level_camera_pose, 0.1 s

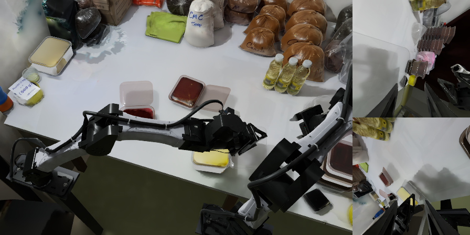R 361 751 449, -22 87 43, 39 49 -78, 50. L 264 827 451, 87 43 24, 41 -90 12, 49. Camera 959, 0 84 54, 100 -1 0
R590688362478587543539549422050 L566707363587543524541410512049

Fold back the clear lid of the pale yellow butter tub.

R591688363478588541538547420050 L566708363587543524542410512049
